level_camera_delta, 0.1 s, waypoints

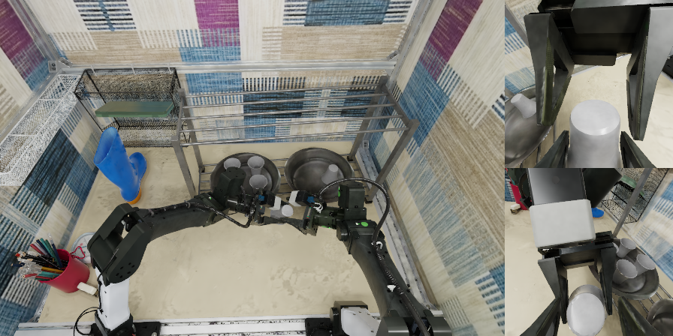R 93 671 389, -85 34 40, 34 -23 91, 58. L 81 706 398, 96 28 -10, -18 29 -94, 50. Camera 885, -1 78 63, 100 1 0

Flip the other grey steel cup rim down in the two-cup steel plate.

R499506501499502500499 L500500500499500500493
